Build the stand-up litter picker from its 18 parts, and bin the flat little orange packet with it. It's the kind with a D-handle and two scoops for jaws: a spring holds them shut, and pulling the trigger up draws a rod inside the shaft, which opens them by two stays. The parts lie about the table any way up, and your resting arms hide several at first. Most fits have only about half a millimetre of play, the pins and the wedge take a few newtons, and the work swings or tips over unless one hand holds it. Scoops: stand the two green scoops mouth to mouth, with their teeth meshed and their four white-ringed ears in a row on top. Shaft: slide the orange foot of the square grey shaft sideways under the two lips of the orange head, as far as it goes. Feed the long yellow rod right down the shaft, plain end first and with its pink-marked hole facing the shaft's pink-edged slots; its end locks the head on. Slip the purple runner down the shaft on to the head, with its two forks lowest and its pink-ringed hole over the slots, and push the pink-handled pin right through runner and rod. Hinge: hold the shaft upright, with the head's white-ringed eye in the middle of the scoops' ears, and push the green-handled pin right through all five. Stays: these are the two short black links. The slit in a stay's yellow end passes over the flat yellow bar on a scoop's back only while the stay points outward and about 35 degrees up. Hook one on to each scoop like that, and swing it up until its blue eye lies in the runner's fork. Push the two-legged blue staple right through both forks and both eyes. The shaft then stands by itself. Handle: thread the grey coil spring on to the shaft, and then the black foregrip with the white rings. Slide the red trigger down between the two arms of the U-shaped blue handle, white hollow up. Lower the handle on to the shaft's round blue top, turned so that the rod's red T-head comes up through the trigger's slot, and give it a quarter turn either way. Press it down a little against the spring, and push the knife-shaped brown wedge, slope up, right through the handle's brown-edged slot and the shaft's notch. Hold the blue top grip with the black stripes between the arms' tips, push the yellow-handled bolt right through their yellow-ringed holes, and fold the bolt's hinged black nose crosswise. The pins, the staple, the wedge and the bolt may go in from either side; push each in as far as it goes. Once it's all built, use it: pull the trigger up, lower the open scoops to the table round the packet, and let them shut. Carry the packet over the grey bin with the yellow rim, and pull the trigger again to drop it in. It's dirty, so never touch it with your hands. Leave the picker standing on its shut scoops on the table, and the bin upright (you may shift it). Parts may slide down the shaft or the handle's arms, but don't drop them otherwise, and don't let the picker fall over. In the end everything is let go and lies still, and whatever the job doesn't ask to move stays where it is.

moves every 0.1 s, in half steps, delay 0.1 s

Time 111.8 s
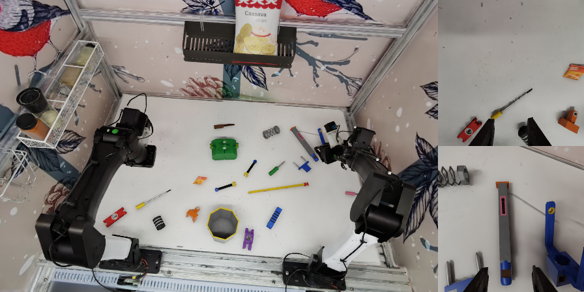C558 R607716384475572564592498538041 L441689352503597525600499492031

R493504501503494506500
R494498503503496503500
R499496504
R500498503
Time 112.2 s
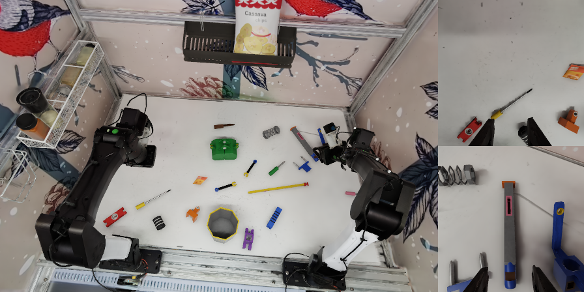C558 R606717384472571564591500541041 L441689352503597525600499492031

hold
hold
hold
R494518511
R488536520500498500500
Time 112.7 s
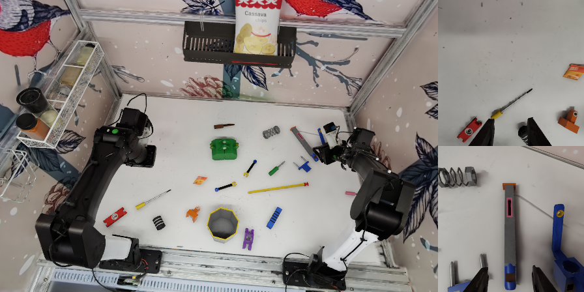C558 R606717384472571565591499541041 L441689352503597525600499492031

R485552525
R482554528
R484532524
R488524522
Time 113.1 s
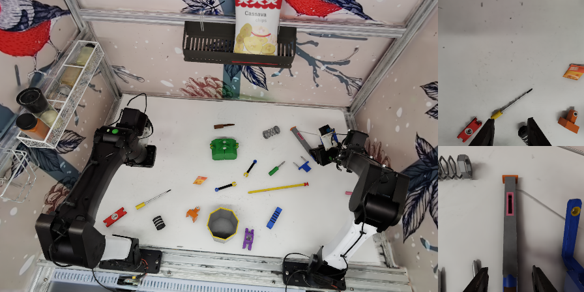C558 R604726387470572563590501543041 L441689352503597525600499492031

R494520523
R495526521
R494524517
R495520515
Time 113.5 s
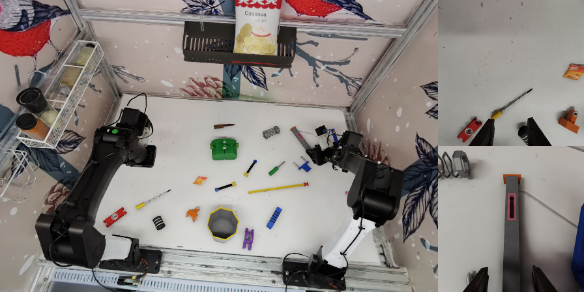C558 R603730389469571564590500543041 L441689352503597525600499492031

R497514514
R498514516
R497516514
R498518513
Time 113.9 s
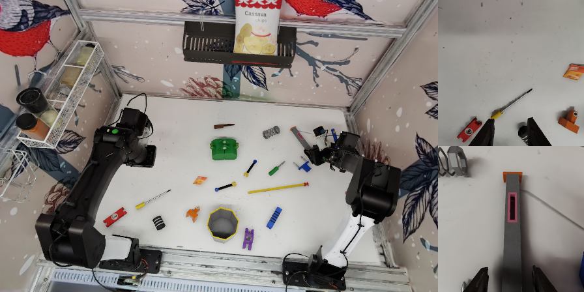C558 R602732391469570564590500543041 L441689352503597525600499492031

R497516511
R498512507
R500506506
R500502506
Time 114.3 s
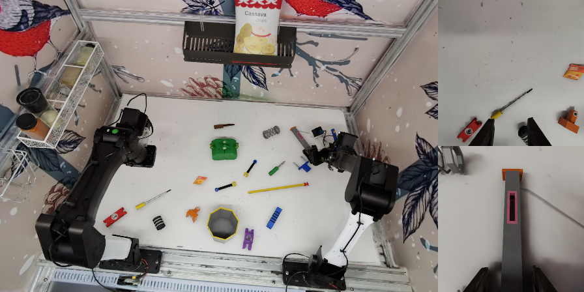C558 R602733392469570564590500543041 L441689352503597525600499492031

R499504504
R500504503
R500504503
R500504503
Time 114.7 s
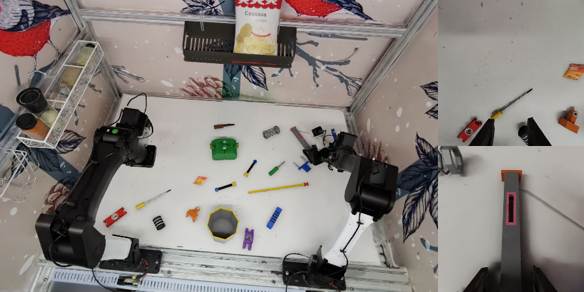C558 R602733392470570564590499543041 L441689352503597525600499492031

hold
hold
hold
hold
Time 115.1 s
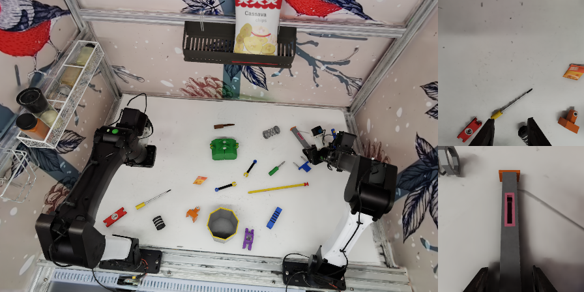C558 R602733393471571565591499541041 L441689352503597525600499492031

R499502499500498500460
R499502499500498500460
R500502497500498500480
R500502497500498500483
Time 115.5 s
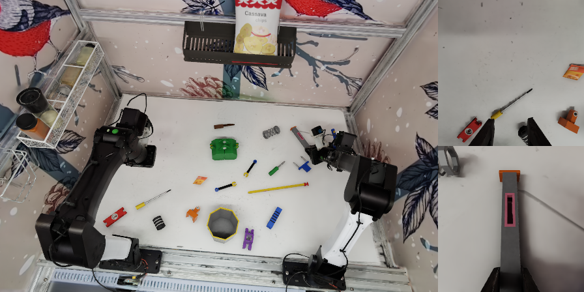C558 R602733393471571565591499541018 L441689352503597525600499492031

R500502497500498500483
R500502497500498500483
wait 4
R499472499 L477492502507494502500
R497442497 L456482506517486503500
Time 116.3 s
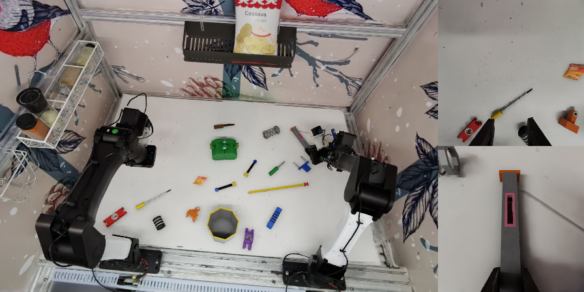C558 R602733393471571565591499542018 L440689352503597525600499492031

R497440497 L459482506516488502500
R473428498501496501490 L450474506523488503500
R450414503503490500490 L443470510527486505500
R442410509506488500490 L440472510525486506500
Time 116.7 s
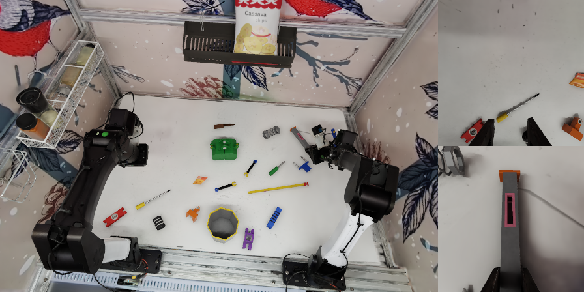C558 R600731391469573561590502543018 L432686353500594533600499502031

R426414513508484500490 L442470512525486506500
R421424510507484502490 L442470514527486505500
R423436507504484501490 L443474513525486506500
R418436507504484501490 L463478511518494505500
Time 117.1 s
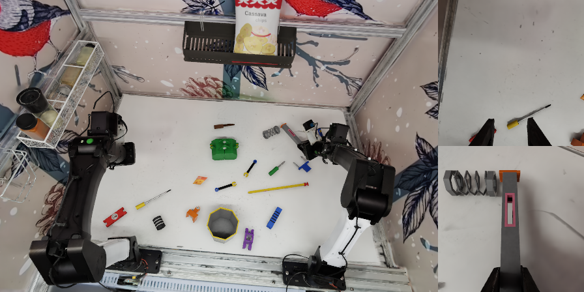C558 R587725392463573557585502552018 L422683353494590542599500513031

R416430508506484503490 L487484510514500503500
R411428508508484503490 L498490510510504502500
R433430509508488503490 L501492507508504503500
R431430509508488503490 L500492506507502502500
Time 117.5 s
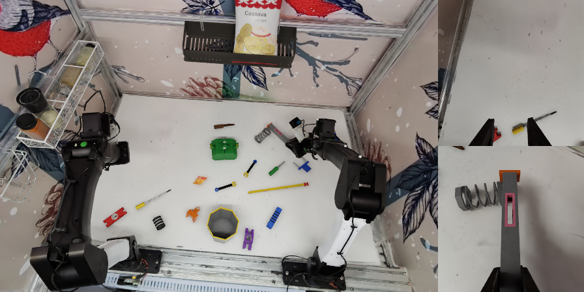C558 R574722393457573552579503561018 L420682354493589545599501514031

R429428510507488504490 L501494504507502502500
R415426510507486504490 L500494503506502503500
R426432507506488506490 L500496503
R428438503504488504490
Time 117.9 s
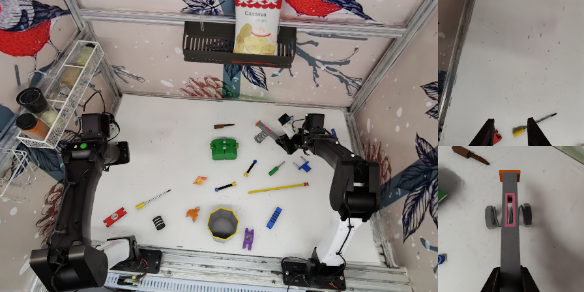C558 R562717394452573549573503568018 L420681354492588548599501513031

R428440503503488506490
R416440503501486507490
R426448501501488507490
R425458500498488507490
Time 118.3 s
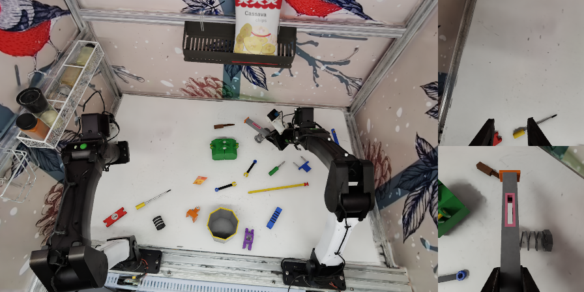C558 R551710395448571547567501574018 L420681355492587548599501513031

R424466498496488507490
R412466498494484506490
R425470497496486507490
R424468496494486506490
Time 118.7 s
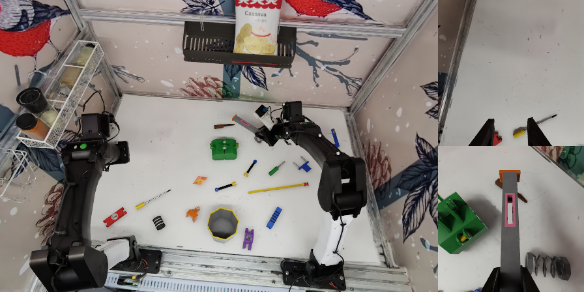C558 R539707396443571542561502579018 L420681355492587548599501513031

R424468496494486506490
R412464498494484506490
R425470491496486507490
R424470487494486506490
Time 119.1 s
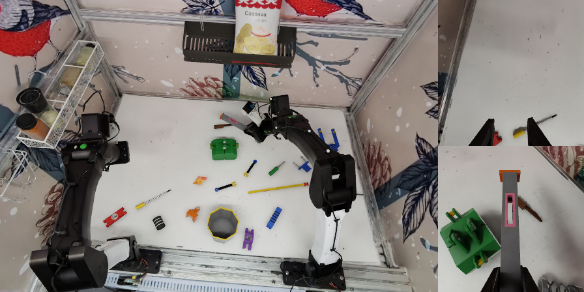C558 R527704397439571536554503584018 L420681355492587548599501513031

R424472487493486507490
R412468493494484506490
R425472489494486506490
R426486474494486506490
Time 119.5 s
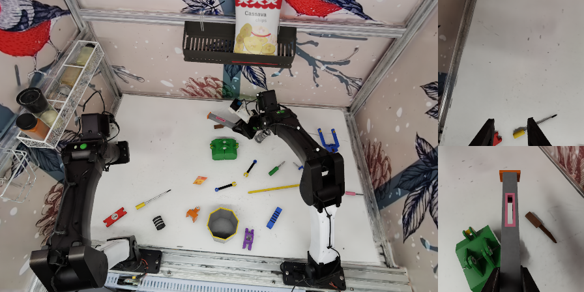C558 R515701398436570531547503588018 L420681355492587548599501513031

R427498462493488504490
R419506459496488504490
R431502466496490504490
R431506466499492504490
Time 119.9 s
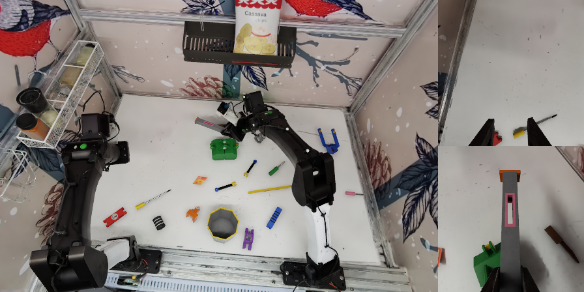C558 R504703392434571524539506592018 L420681355492587548599501513031

R433510468501492504490
R427514465504492504490
R438516468503494503490
R437518469503496503490
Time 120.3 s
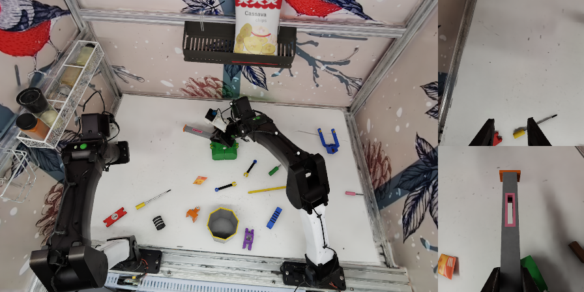C558 R493706385432571519532506594018 L420681355492587548599502513031

R437518472504496501490
R431522469504496501490
R441520473
R438522470504496501490
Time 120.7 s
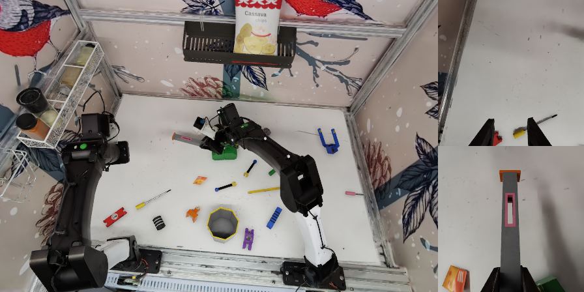C558 R483709379431570516527504596018 L420681355492587548599502513031

R436522470504496501490
R430524467504496501490
R440520472
R438518470503496503490
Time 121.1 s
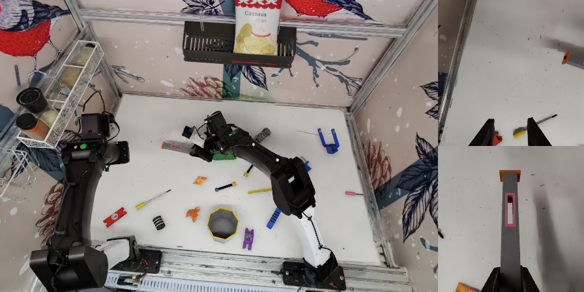C558 R473714373431571513522504598018 L420681355492587548599502513031

R435514473506496503490
R427514473507496504490
R435504479507498504490
R431498477508496506490
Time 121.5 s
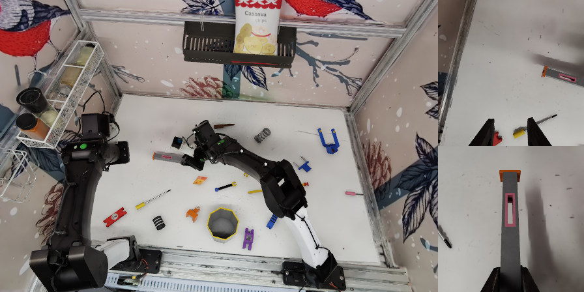C558 R465721366431572509516504599018 L420681355492587548599502513031

R427492479508496506490
R418494479510496507490
R432496482507498507490
R442508480506498506490
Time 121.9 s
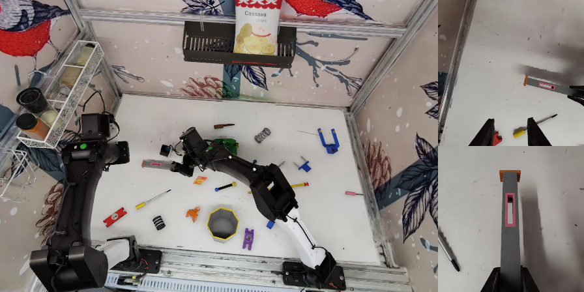C558 R454723361430571507511501599018 L420681355492587548599502513031

R454510486504500504490
R458508496506502506490
R460504496506502506490
R465496498507502507490
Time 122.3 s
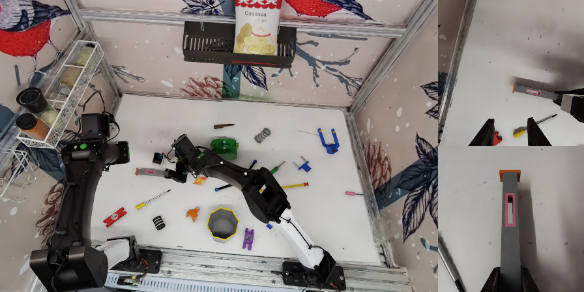C558 R449729358431572504508501600018 L420681355492587548599502513031

R472492502507502507490
R477492508505504509490
R481492510505504509490
R484496510504506507490
